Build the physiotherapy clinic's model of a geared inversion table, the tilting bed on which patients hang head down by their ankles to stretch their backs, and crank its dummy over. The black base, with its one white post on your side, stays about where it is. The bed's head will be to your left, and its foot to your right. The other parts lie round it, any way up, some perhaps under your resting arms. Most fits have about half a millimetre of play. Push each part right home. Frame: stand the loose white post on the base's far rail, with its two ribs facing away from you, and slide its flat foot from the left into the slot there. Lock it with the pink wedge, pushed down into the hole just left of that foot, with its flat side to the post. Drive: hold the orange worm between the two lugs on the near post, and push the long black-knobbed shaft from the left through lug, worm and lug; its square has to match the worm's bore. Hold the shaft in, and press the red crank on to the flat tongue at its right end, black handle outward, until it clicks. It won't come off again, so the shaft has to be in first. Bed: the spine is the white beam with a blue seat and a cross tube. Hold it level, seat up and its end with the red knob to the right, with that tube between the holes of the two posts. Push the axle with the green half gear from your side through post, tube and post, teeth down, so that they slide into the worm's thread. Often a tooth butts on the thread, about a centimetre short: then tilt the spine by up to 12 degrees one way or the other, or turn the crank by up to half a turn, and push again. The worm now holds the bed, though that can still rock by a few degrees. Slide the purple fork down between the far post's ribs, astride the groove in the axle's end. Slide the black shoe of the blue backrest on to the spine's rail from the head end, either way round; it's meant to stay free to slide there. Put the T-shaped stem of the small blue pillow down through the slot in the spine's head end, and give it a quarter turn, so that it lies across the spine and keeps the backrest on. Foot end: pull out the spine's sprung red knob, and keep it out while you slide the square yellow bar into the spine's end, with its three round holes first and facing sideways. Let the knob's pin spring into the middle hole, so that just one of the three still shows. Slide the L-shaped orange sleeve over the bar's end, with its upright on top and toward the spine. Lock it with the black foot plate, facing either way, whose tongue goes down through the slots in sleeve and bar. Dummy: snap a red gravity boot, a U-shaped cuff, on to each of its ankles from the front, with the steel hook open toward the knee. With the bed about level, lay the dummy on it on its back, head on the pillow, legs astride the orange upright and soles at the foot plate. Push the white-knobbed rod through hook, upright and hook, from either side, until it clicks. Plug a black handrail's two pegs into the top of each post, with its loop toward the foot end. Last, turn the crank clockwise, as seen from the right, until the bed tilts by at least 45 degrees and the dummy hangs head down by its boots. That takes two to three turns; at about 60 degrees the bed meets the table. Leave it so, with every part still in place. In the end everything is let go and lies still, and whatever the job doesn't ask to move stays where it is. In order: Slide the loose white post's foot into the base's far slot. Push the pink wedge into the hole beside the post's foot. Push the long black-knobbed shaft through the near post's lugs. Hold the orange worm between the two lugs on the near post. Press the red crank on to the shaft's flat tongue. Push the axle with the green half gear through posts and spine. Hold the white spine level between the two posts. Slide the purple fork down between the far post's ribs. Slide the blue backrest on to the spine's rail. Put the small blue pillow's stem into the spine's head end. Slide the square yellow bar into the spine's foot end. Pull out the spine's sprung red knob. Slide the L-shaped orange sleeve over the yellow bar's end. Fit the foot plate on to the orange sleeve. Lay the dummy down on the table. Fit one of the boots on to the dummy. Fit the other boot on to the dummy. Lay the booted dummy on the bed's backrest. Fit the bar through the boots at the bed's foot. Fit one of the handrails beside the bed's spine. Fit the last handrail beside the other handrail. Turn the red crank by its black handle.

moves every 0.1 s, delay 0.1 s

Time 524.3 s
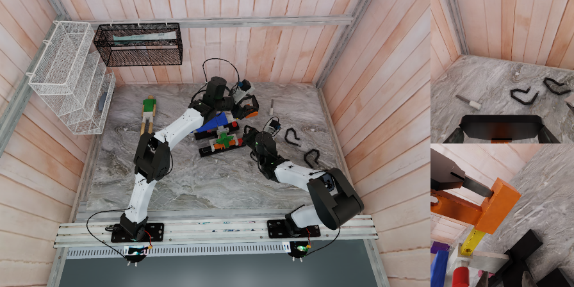C561 R531709379476532592564576490029 L536686395592529526527500404064

L496498504501499499490
L492497507
L492496505
L492496505501499498490
L494496503
L496496501
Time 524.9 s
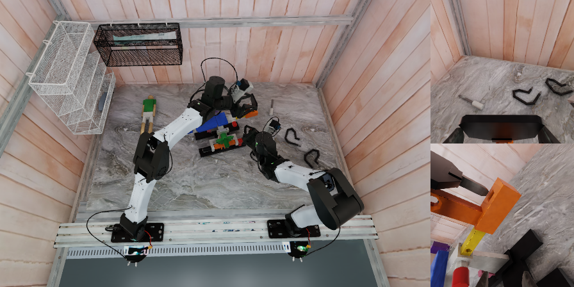C561 R531709379476532592564576490029 L534686396592528526528500404064

L501495498501501500490
L505498495
L505498495
L503498497
L502498498
L502498498
L502498498
L502498498
L502498498
L501498499
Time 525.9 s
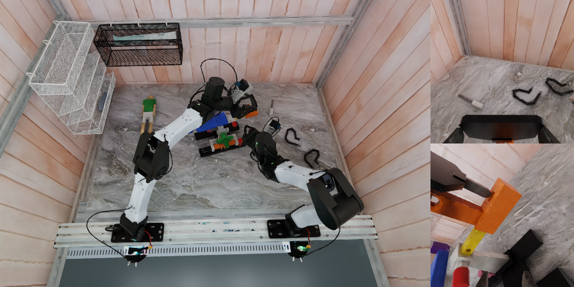C561 R531709379476532592564576490029 L534687396592528526527499404064

hold
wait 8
L501502500501500502490
L502506500501500503490
L502509501
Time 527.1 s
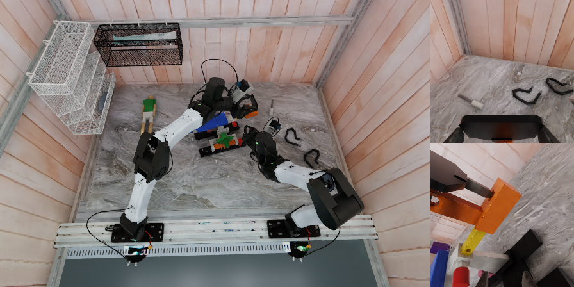C561 R531709379476532592564576490029 L535687396592528526527500404064

L502514502
L502515502
L502517502
L502517502
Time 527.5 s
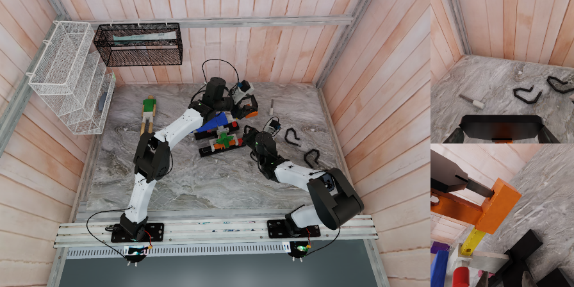C561 R531709379476532592564576490029 L535687396592529527527502404064

L501516502
L500512502499500500490
L498508502498500499490
L498508502
L498508502
L499508502
L499508502
L499508502
L499508502
L499508502
L499508501
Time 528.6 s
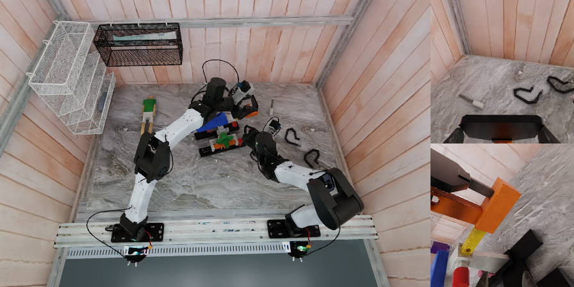C561 R531709379476532592564576490029 L535688396592529527527502404064

L499508501
L499507500
L500505500
L500504500
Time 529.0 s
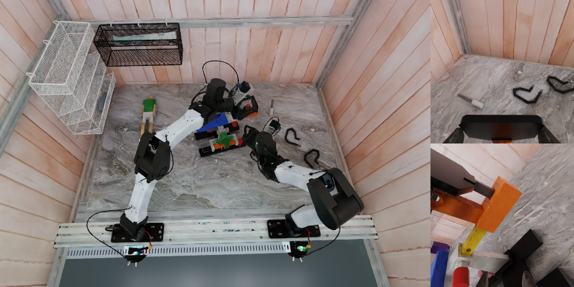C561 R531709379476532592564576490029 L535689396592529527527501404064

L500503500
L500503500
L500503500
L500503500
L500503500
L500503500
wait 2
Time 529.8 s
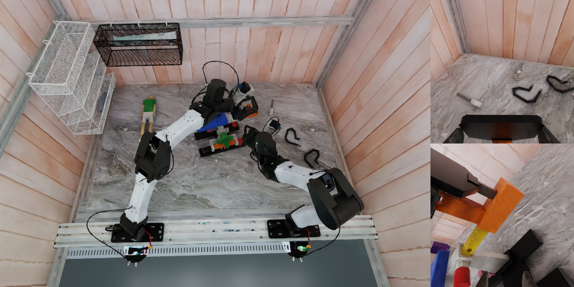C561 R531709379476532592564576490029 L535689395592529526527501404064

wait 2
L498503504499499501490
L497507508498498502490
L497509508497498503490
L497507508497498503490
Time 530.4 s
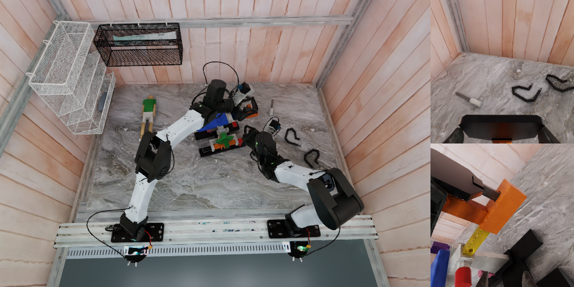C561 R531709379476532592564576490029 L536691396592530525527500404064

L497506505498498502490
L498505503
L499505503
L499508502
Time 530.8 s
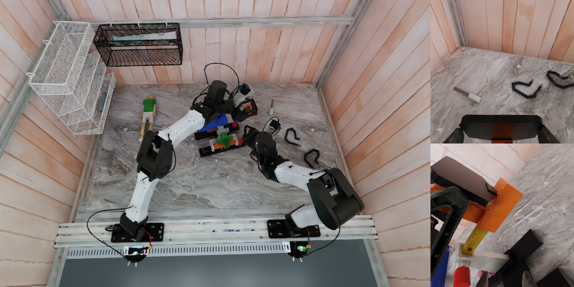C561 R531709379476532592564576490029 L536694396592531525527498404064

L500509502
L500510501
L500508501
L499507502
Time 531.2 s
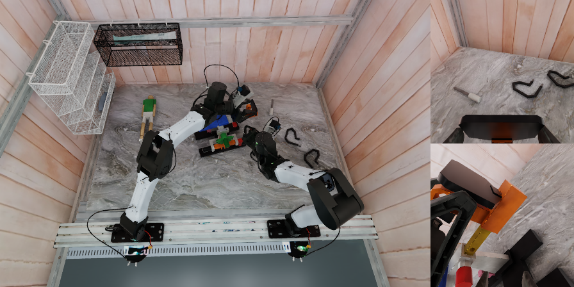C561 R531709379476532592564576490029 L536696396592530525527498404064

L499502500499499502490
L499497498500499501490
L499497498
L499498499
L498498500
L498498499
L498498500
L498498499
L498498499
L498498499
L498498500
L498498500
L498498500
L498498500
L498498500
L498498499499499502514
L498498500500499502513
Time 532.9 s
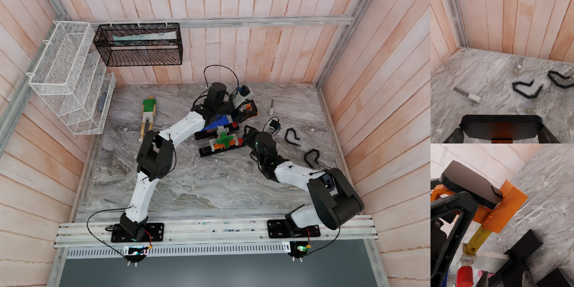C561 R531709379476532592564576490029 L536696396592530525527498404064

L498498500500499501512
L498497499
L498497499
L498497499
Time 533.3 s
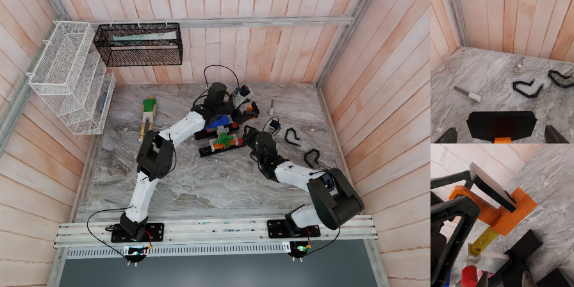C561 R531709379476532592564576490029 L536696396592531525527498404075

L492489500500500500500
L485481500501501500500
L480475498
L476469497
L465472502498495501500
L458478507495490503500
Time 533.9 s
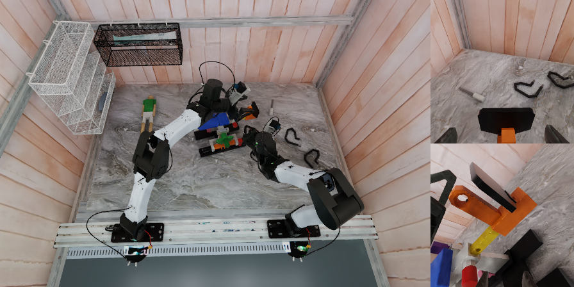C561 R531709379476532592564576490029 L531690397592530527528499404075

L446485509492485505500
L438488513491482506500
L430494512490479507500
L428497511489478507500
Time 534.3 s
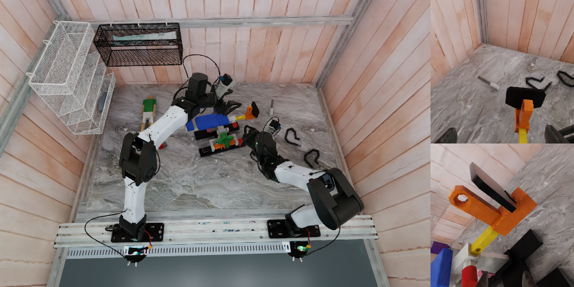C561 R531709379476532592564576490029 L515684400586534538541496409075

L427503508488478508500
L428508506488477508500
L428515505487477508505
L428519503487476508505
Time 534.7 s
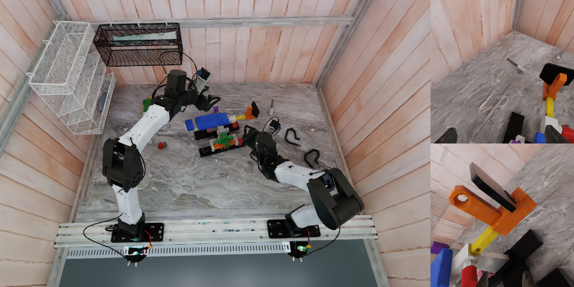C561 R531709379476532592564576490029 L492682404573543553561493421076

L428523503487476508500
L428526501487476507500
L429529500487476507500
L430531499488476507500
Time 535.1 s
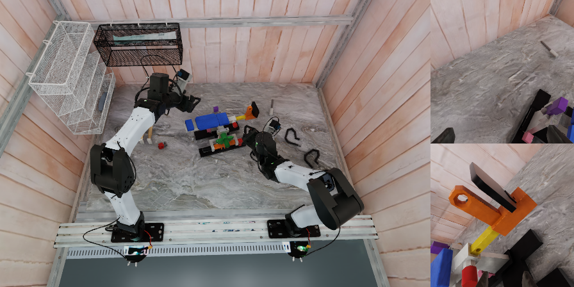C561 R531709379476532592564576490029 L470688405556554563579490439079

L432533499488476507500
L434535498488476507500
L435540500489477507500
L436545502489477507500
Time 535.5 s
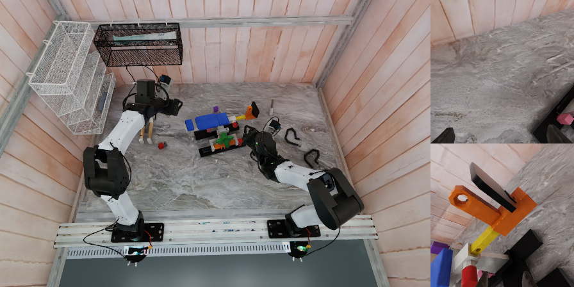C561 R531709379476532592564576490029 L449699406536564568591490461079

L437547500489478507500
L438548500490478507500
L442552499489479507500
L446555498489480506500
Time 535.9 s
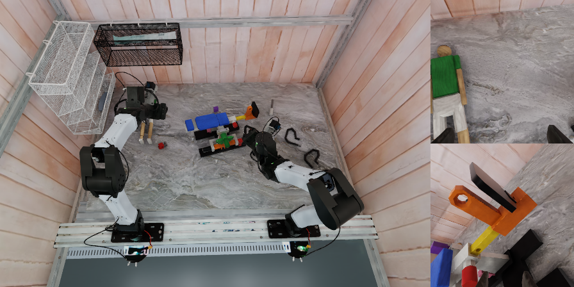C561 R531709379476532592564576490029 L430710405517572568598494482079

L454550497490483506500
L459544496492485505500
L467536497493488505500
L472532497494490504500
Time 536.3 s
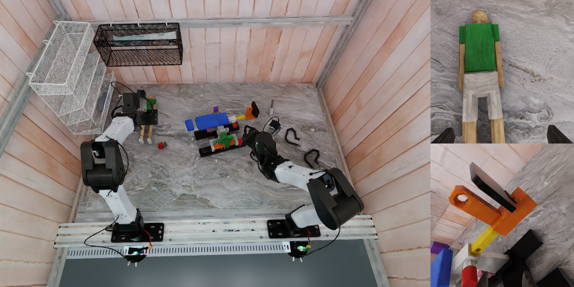C561 R531709379476532592564576490029 L417722404503578563600498498079

L484521496495494503500
L495512495496498502500
L499508495497499501500
L500508496497499501500
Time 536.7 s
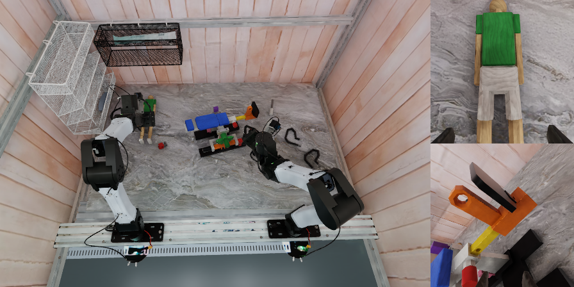C561 R531709379476532592564576490029 L412726404498579561600500503079

L498508496497499501500
L498507497
L498507497
L498507497
L498507497
L498507497
L499507497
L498507497
L498507497
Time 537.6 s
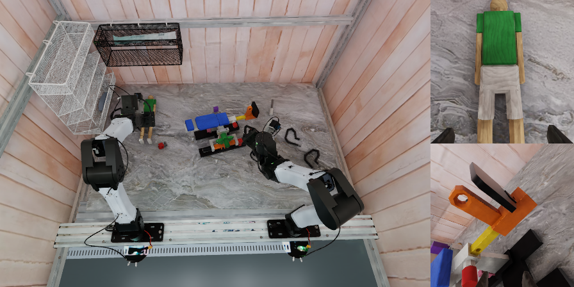C561 R531709379476532592564576490029 L412726404497579561600501504079

L498507497
L499507497
L498512498
L498518499497499500500
L498521498496499500500
L499521497496499500500
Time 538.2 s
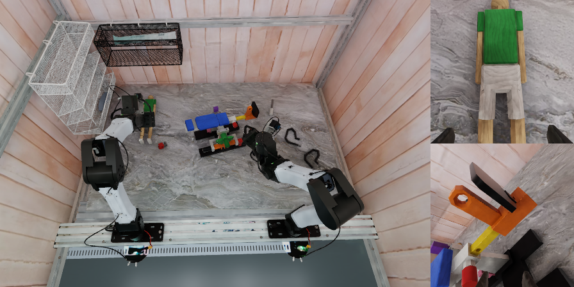C561 R531709379476532592564576490029 L412727403497580560600501504079

L499514503498500500500
L499507510501500500500
L500508513
L500508514
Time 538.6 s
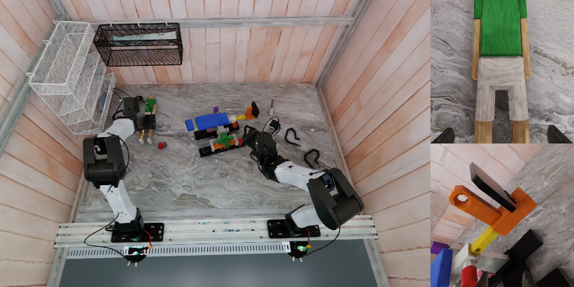C561 R531709379476532592564576490029 L412732403497581558600501504079

L500507515
L499506515
L500507515
L500507515
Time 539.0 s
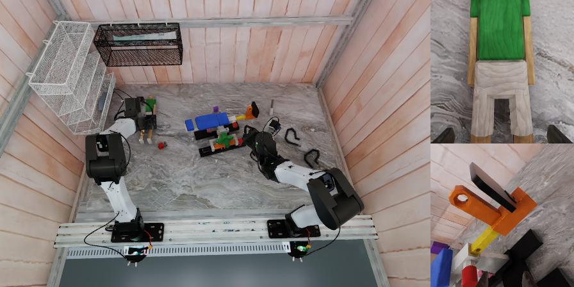C561 R531709379476532592564576490029 L412735405497581558600501504079

L500507515
L499507515
L500508515
L500508514
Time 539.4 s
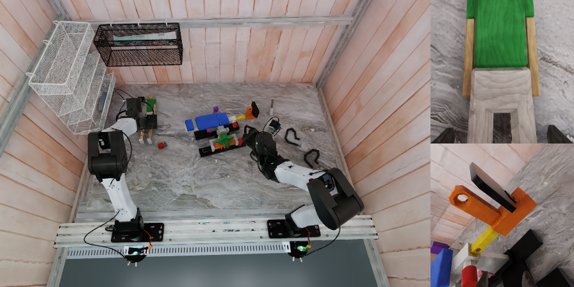C561 R531709379476532592564576490029 L412738408497581558600501504079

L500505512
L500502509
L500499508
L500498508
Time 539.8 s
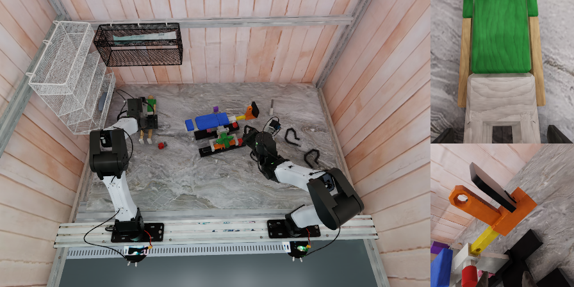C561 R531709379476532592564576490029 L411740409496581558600501504079

L501496504
L501494502501501500500
L501495501
L501495501
L501495502
L501495502
L501495502
L501495502
L501495501
L501495501
L501495501
L501495501
L501495501
L501495501
L501495501
L501495501501500500460
L500495501501500500460
L500496502501500500460
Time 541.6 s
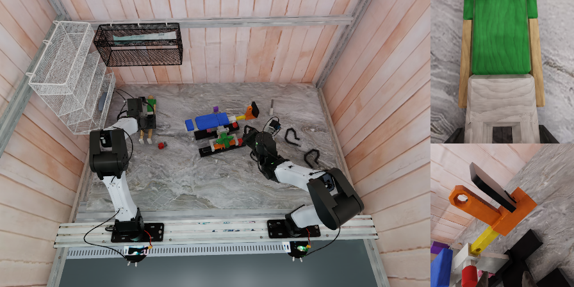C561 R531709379476532592564576490029 L411740409497581558600501504058

L500496502501500500460
L500496502501500500460
L500496502501500500460
L500496502
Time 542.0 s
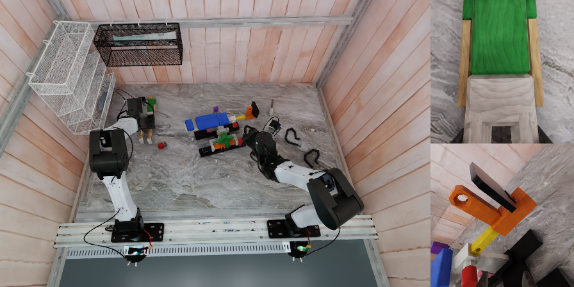C561 R531709379476532592564576490029 L412740409497581558600501504054

L500496502
L500496502
L500497502
L500497502
L500497502
L500497502
L500497502
L500497502
L500497502
L500497502
L500497502
L500497502
R495488497503498505500 L501488500
R490475494506495510500 L501480497
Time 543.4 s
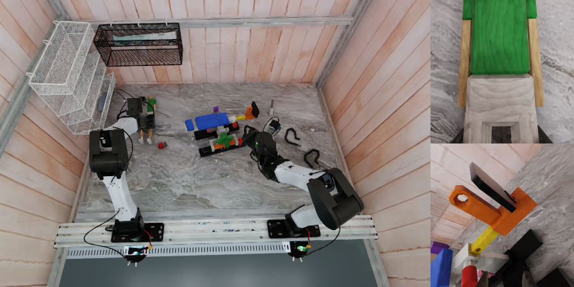C561 R531709379476532592564576490029 L412740409497581558600501504054

R486461489509493515511 L507466493501502498490
R485450485511492518511 L513457490501503496490
R484441479513490521518 L525457479500506492490
R481438475513488522512 L537462469498509488490
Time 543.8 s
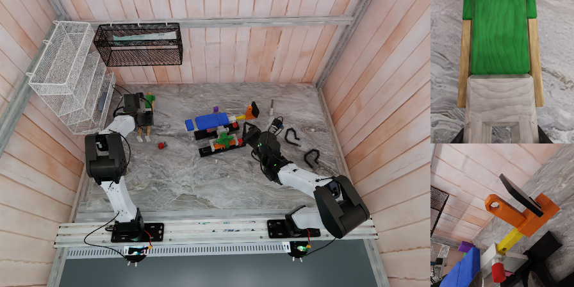C561 R529698377470521593556583499042 L413728407498580560600500503054

R479436470514487523519 L547466461498511485490
R479434468514486523514 L551472456496513484490
R481430466515486523522 L553476455496513482490
R483426465516486524515 L553477456496513481490
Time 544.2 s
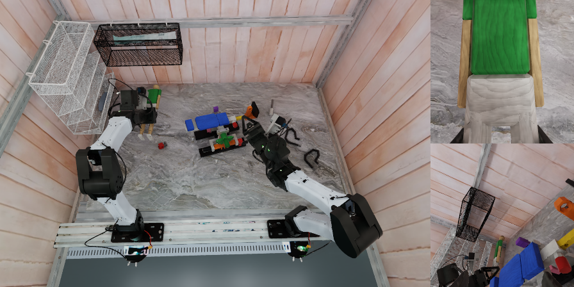C561 R525679369458499591537591518067 L425711398514576563599489492054

R485425465517486524519 L554477456497514480490
R486424465517486524512 L554476457497514480490
R487426466517486522507 L556475458497515479490
R488426467517486521500 L556475459496515478490
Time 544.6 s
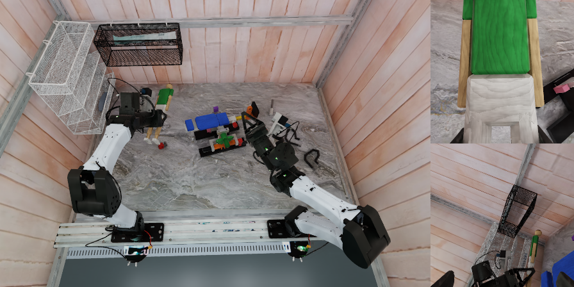C561 R520660360450477583515592535089 L440698386535570562594473478054

R488437472514487518500 L557475459495515477490
R487447477512488516500 L556475459495516477490
R489456480510489513500 L557468463497517476490
R490463483509490511500 L557460467499517476490
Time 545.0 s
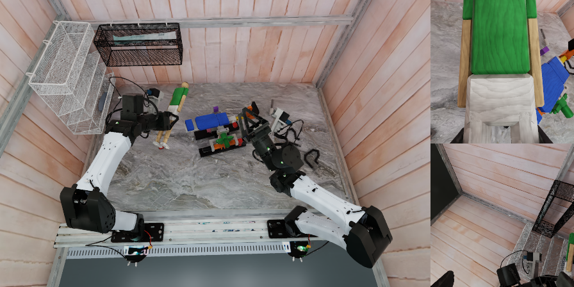C561 R517644353447458574497588548090 L456685375557560557582456464054

R495477489506495506500 L557459468498518475490
R498488494503498503500 L557457469497518475490
R499494496 L556453470497519475490
R499495497 L555448471497519475490
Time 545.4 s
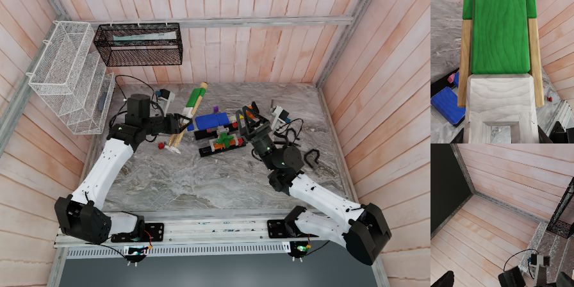C561 R516639351447452570491585551090 L473673364576547545564439454054

R498495497 L555448474496519475490
R498495497 L554450476495519476490
R499495497 L550451478495518477490
R498495497 L546452481495517479490
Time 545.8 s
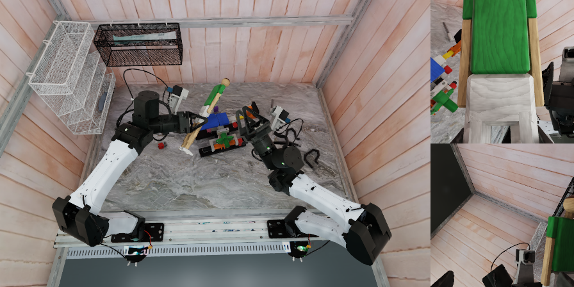C561 R516639351447452570491585551090 L489658354591529529540425447054

R498495496 L538457486495515481490
R498495497 L532460489496512483490
R498495497 L525466493497509486490
R498495496 L520471495498507489490
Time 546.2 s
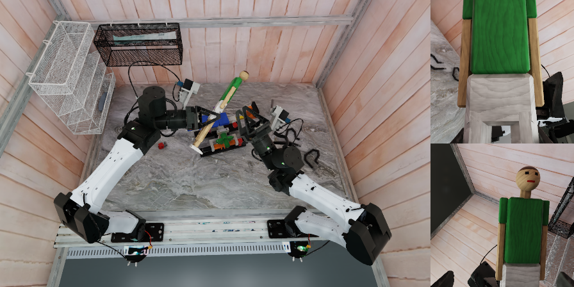C561 R516639351447452570491585551090 L499645348598513515520418447054

R498495497 L512483500499504493490
R498495496 L505494503499501496490
R498495496 L504502506
R498495496 L504504506
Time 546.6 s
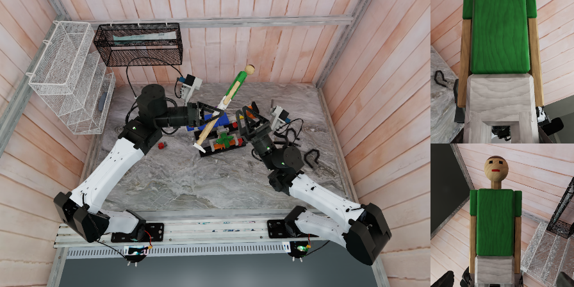C561 R516639351447452570491585551090 L501638345599507512512416448054

R498495496 L504504506
R498495496 L504504506
R499495497 L504504506
R500495498 L504504506
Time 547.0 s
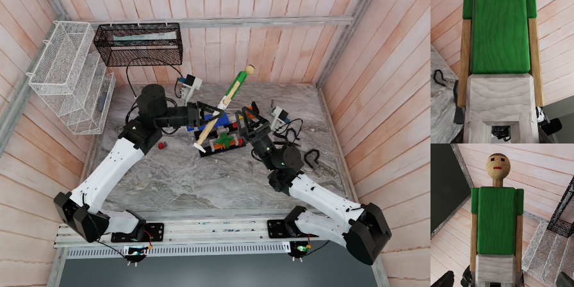C561 R515639351446452569490585551090 L501638345599507512512415449054

R500495498 L504505506
R501495499 L504507505
R501495499 L503508505
R501495499 L502508503
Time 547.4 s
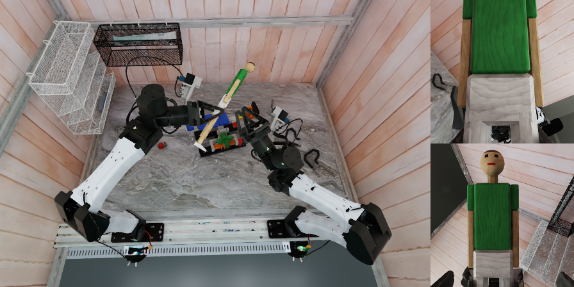C561 R515639351446452569490585551090 L502637346599505512511416447054

R501495499 L501505502
R501495499 L501504501
R501495499 L501504501
R501495499 L501504501
R501496499 L501504501
R501496499 L501504501
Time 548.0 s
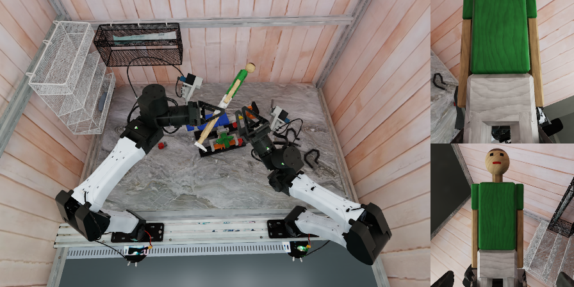C561 R515639351446452569490585552090 L502638347599505512511416447054

R501498499 L501504501
L501504501
L501503501
L500502500
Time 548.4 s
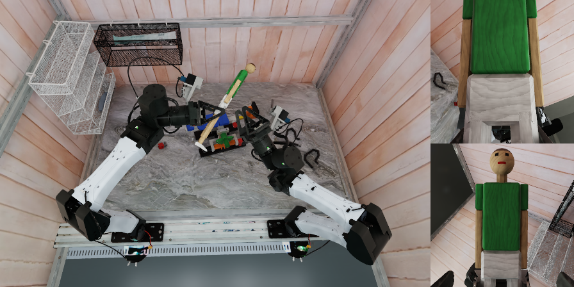C561 R515638351446451569490585552090 L502638347599505512511416447054

hold
hold
hold
hold
hold
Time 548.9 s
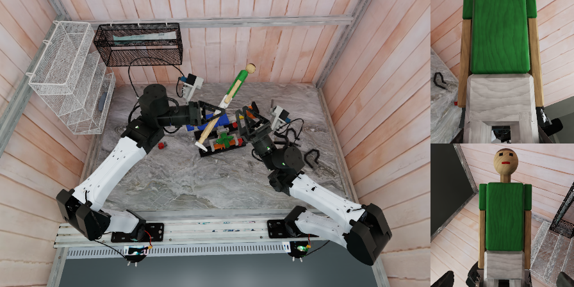C561 R516638350446451569489585552090 L502639347599506512511416447054

hold
R497496506499501500500
R496491511
R493491514499502500500
R491498516498502498500
R490504516496502497500
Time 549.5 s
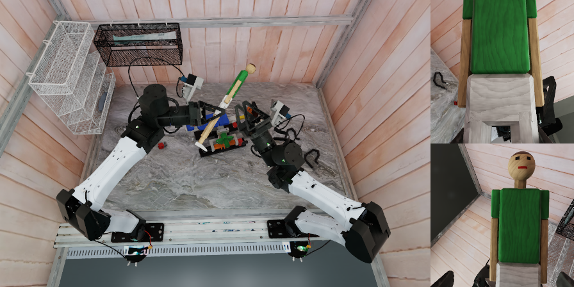C561 R515633351448448568488583554090 L502639347599506512511416447054

R490503516497502497500
R491501516497502497500
R490501516497502497500
R490503516497502497500
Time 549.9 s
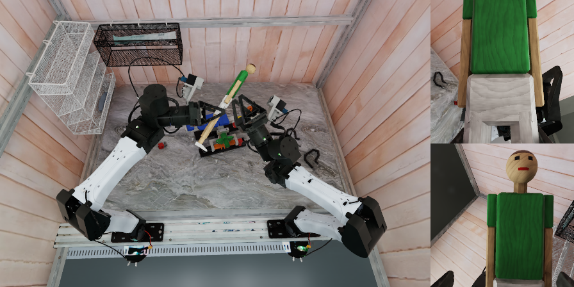C561 R512631355448450569489584553090 L502639347599506512511416448054

R490503516497502497500
R490503516497502497500
R489502516498501497500
R492502512498501497500 L502500495
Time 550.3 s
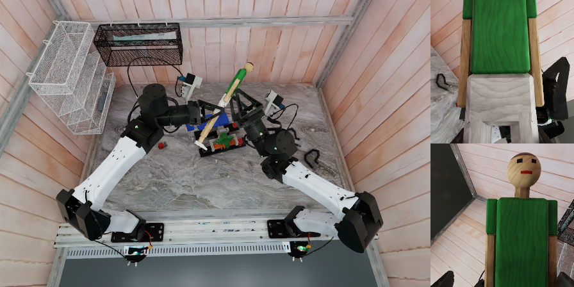C561 R510629359449451571490585551090 L502639349599506515513416448054

R494503509 L503501493500503500490
R495504506 L504501491499505501490
R496505505 L504502490499505501490
R496506503500499498500 L504502490499505501490
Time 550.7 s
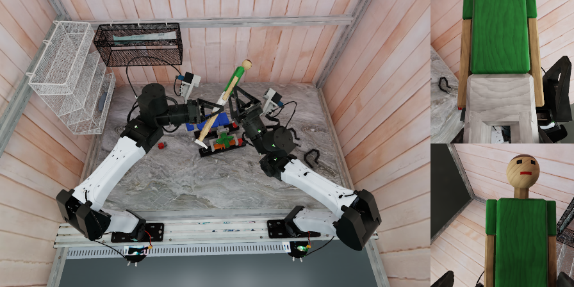C561 R509629360449452572491586551090 L501639350598505517514416447054

R495508501 L504502490499505501490
R495508502500498498500 L504502490499505501490
R495508502 L504502490499505501490
R495508502 L504501490499505501490
R495508502 L504501490499505500490
R495508502 L504501491498505500490
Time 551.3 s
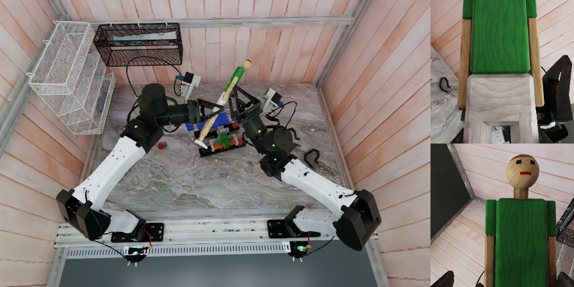C561 R509629360449452572491586551090 L501639350598506517514416447054

R495508501500498498500 L503501491498505500490
R494508501500498498500 L504501491498505500490
R494508500500498498500 L504501491498505500490
R494508501499498497500 L503501491498505500490
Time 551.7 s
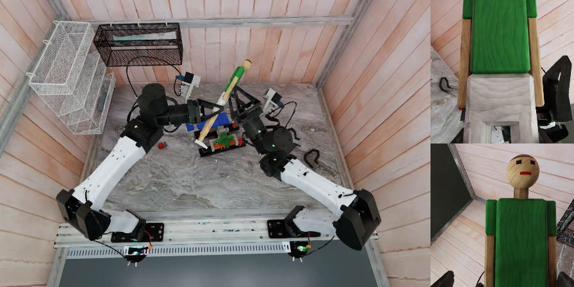C561 R509629360449452571490585551090 L501639350598506517514417447054

R495507501499498497500 L503501491498505500490
R495508501499498497500 L504501491498505500490
R494507501499498497500 L504501491498505500490
R494508501499498497500 L503501491498505500490
R492511501499497496500 L504501491498505500490
R489514500498497495500 L504501491498505500490
R489514500498497495500 L504501491498505500490
R491514501498497495500 L503501491499505500490
